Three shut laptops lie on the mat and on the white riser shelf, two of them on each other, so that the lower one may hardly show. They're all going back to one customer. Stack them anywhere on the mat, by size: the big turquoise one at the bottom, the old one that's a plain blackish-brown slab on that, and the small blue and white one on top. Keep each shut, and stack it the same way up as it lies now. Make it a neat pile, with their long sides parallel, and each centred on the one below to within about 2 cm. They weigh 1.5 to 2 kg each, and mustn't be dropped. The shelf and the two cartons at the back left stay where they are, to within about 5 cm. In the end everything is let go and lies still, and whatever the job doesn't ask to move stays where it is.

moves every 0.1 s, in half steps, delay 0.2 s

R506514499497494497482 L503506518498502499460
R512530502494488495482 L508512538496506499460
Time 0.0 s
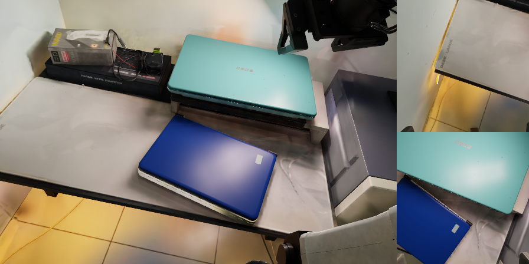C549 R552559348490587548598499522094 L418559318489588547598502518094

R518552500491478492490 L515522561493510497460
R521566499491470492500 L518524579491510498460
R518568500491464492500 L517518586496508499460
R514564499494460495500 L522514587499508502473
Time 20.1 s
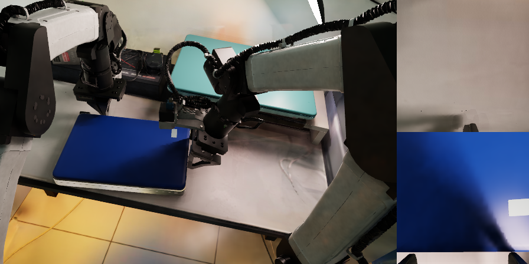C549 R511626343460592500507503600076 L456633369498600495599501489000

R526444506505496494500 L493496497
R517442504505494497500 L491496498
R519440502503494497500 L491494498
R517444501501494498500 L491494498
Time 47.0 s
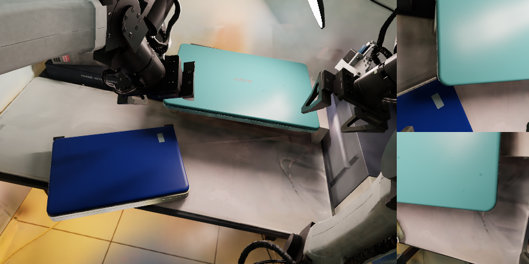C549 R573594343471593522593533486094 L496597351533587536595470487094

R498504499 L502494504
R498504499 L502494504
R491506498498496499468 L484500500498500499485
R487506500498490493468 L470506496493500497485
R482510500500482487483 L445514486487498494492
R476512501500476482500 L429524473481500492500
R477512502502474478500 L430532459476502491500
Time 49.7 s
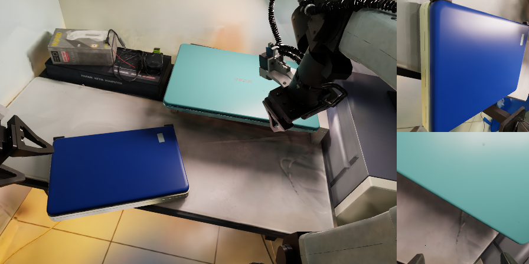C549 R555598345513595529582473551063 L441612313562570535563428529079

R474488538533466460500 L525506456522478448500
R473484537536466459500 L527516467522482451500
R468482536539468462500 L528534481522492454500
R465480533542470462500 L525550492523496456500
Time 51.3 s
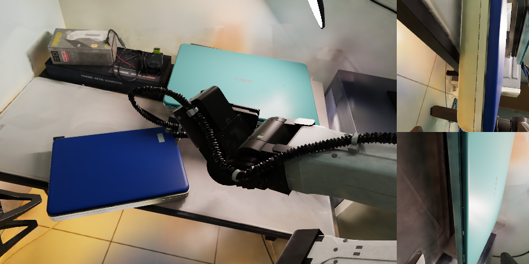C549 R531602343522545587506411544063 L442630305576536553534407515079

R486490527532504505500 L514490501498492477500
R490504522527504504500 L514490501498492477500
R493504518523504503500 L513490500498492480500
R493496518522504505500 L510490500498494483500
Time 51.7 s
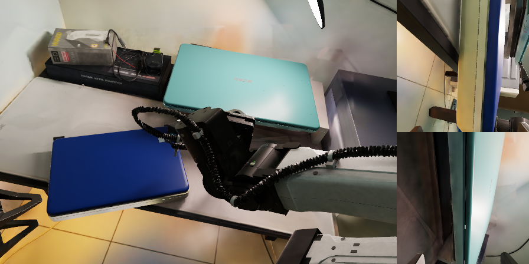C549 R530605345522537590504407537063 L443630305577534554531406515079

R495488516521504506500 L510490500497494485500
R499492514519506505500 L511490499497494485500
R500496513519506505500 L511490499497494485500
R501500511517506504500 L511490499497494485500
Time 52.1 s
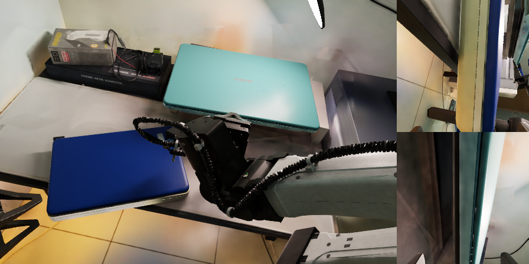C549 R529606346521533592504406533063 L443630305577534554531406515079

R501498511516506503500 L511490499497494485500
R502490510516506505500 L511490499497494485500
R504486508513506506500 L511490499497494485500
R505486507512506504500 L511492499497494485500
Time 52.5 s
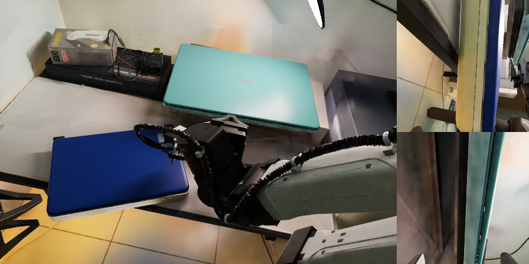C549 R529608347521530593504405530063 L443630305577533555531406514079

R506488505509506505500 L511494496496496486500
R506490505509506505500 L509494495495498491500
R506490505509506505500 L511494493495500491500
R506490505509506505500 L511496493495500493500
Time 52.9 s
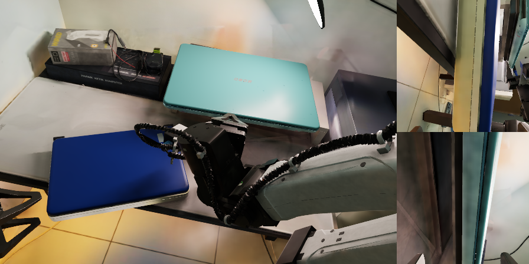C549 R529608347521529593504404529063 L443630306577531556528405514079

R505490504509506505500 L511496493495500493500
R505492504507506503500 L511496493495500493500
R505492504509506502500 L511496493495500493500
R505492504507506503500 L511496493495500493500
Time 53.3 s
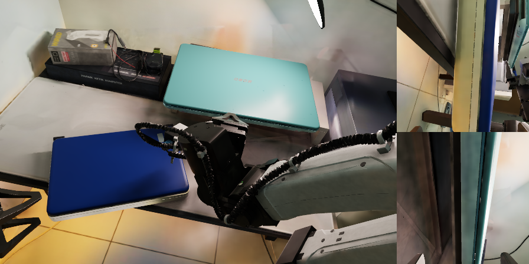C549 R529608347521529593505404529063 L443630306577531556527405514079

R505492504507506503500 L508496494495500493500
R505492504507506503500 L505496497497500495500
R505492504507506503500 L504498498
R506492502507506503500
R506492502507506503500
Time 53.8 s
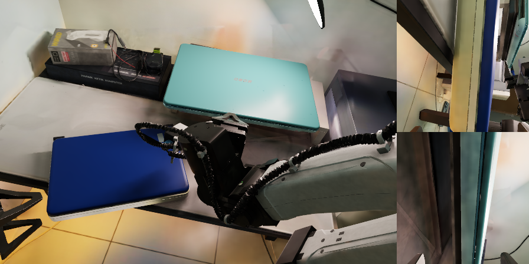C549 R529608347521529593505404529063 L444629305577530556526405516079

R505492504507506503500
R506492502507506503500
R506492502507506503500
R506492502509506502500
R506492502507506503500
R506492502507506503500
R506492502507506503500
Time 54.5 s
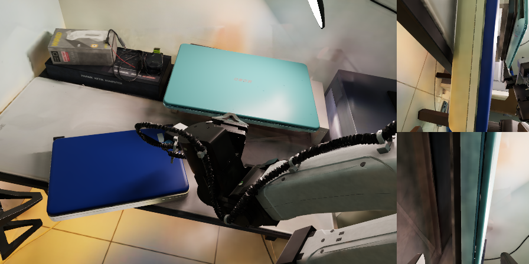C549 R529608348521529593505404528063 L444629305577529556525404516079

R505492504507506503500
R505492504507506503500
R505494504507504503500
R503494503507504503500
R504496501506504502500
R504496501504504501500
R503496503504504501500
